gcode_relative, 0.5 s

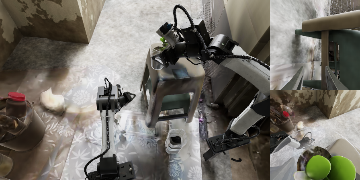R 349 -15 703, 65 52 -55, 63 -78 2, 84. L 476 74 173, 34 -82 -46, -10 -52 85, 43. Camera -163 238 1264, 53 -15 -84, -27 -96 0

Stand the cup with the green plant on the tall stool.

T1 G91 G1 X99.6 Y-65.8 Z-13.0 A0.3 B-0.2 C-14.4 S76.7
T2 G91 G1 X0.0 Y0.0 Z0.0 A0.0 B0.0 C0.0 S42.3
